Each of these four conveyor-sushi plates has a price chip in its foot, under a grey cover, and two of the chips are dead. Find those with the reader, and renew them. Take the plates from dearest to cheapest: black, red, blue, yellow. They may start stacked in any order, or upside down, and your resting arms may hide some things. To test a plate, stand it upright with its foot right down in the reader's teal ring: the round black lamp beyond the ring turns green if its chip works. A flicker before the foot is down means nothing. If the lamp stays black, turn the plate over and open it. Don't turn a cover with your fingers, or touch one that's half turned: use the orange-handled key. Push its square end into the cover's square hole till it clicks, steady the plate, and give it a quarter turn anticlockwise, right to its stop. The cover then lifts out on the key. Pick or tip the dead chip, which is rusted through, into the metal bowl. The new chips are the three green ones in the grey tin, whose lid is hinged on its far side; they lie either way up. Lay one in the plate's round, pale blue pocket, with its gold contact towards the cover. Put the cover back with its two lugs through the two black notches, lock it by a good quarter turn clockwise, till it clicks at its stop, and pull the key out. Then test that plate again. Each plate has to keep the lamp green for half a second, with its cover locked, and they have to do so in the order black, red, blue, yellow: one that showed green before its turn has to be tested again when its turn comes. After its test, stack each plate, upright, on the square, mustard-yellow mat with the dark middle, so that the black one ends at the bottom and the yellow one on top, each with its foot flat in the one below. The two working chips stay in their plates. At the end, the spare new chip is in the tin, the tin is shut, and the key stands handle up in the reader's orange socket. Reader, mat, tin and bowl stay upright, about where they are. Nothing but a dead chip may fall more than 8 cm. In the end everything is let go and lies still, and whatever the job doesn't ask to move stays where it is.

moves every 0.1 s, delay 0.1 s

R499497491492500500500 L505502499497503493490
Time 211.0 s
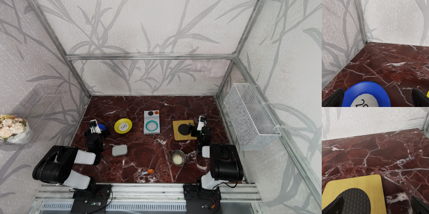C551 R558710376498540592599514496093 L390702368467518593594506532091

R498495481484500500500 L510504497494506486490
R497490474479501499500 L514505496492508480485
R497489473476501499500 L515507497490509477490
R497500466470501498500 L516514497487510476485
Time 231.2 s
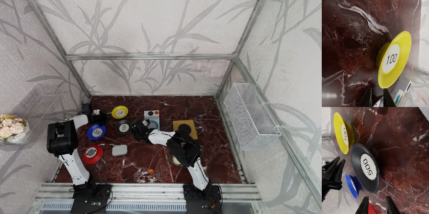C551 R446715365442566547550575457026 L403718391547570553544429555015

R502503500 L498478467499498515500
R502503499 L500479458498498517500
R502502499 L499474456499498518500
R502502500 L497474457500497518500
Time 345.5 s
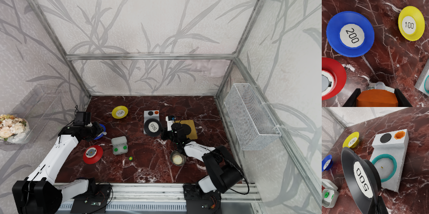C551 R496703363440545566579546541004 L403694351504586551575464556045

R504493490527484492497 L541497501510524496490
R504492489527483491497 L542496503512526496490
R504492489527483491497 L542495504513526496490
R504493488527483491497 L543494504513527496490
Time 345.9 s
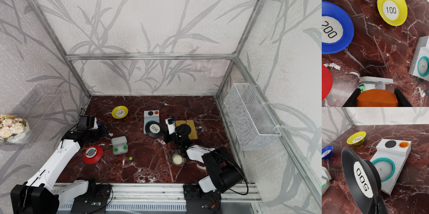C551 R499702361435537566576526560004 L415695350520581555583457534045

R504494486526483491497 L543493504513527496490
R503496485526482491497 L544492505514527495490
R504498484525482491497 L544492504515527495490
R504500483525482490497 L544492503516527495490
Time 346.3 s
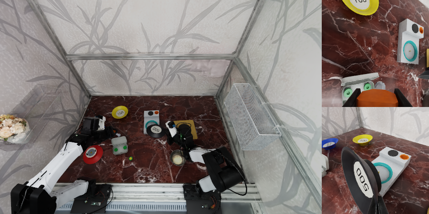C551 R501699359429527565568502573004 L427696350537575555587451509045

R503504482524482490497 L545491503517527495490
R503506481523482490497 L545490504518527495490
R503506481523482490497 L545490504518527495490
R503506481523482489497 L545492504517526495490
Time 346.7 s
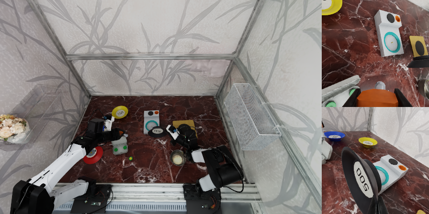C551 R504698356422520560554474580003 L441695350556564553582447477045

R502506480523482489497 L545493503517526494490
R502508480522482489497 L546492502518527494490
R503511479521482489497 L546491502518527494490
R503512479520482489497 L546490501519527494490
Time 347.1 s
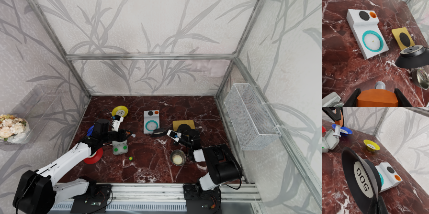C551 R505697355417515554541451577003 L451696351568556546573448456045

R503513478520482489497 L544489500520526493490
R502513478520482489497 L543489500520526492490
R503514479519482489497 L543489499521525492490
R503515480518482489497 L543490498521526492490
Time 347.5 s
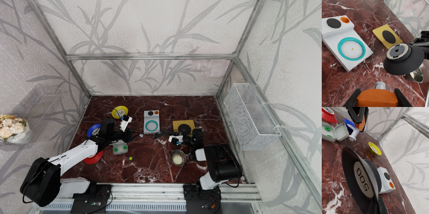C551 R507697351412513546524429566003 L463696351581547536558452434045

R503515482517482489497 L544488498522526491490
R504514480518483490497 L543486498522526491490
R505515479517485492497 L542482500522524490490
R503514479512488495497 L534478501519519491490
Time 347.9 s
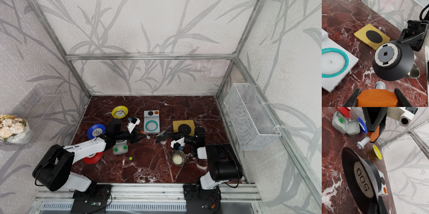C551 R509699349408515537505412548003 L476698350590537521536460416045

R503513479511489497497 L530478501518517491490
R503513480510490499497 L526482500516516493490
R504514480508492499497 L525486499514515494490
R503516480505493500497 L521488498512513495490
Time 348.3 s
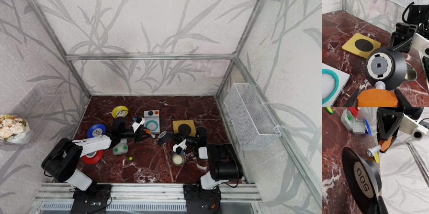C551 R510699347407513534500406534003 L481696351594531515525467409045

R502516480507492500497 L515489498509510495490
R503516481509491499497 L511490499507507496490
R503516481510491499497 L509491499505505497490
R503515480513491499497 L508492500505504497490
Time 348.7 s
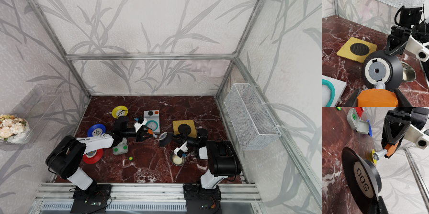C551 R512700346406510532496402518003 L483695350595529511520471406045

R503517480514490499497 L508492500504504497490
R502517480511491500497 L508492500504504498490
R501513482506493500497 L506494499503503498490
R499510483501494501497 L503496499502502499490
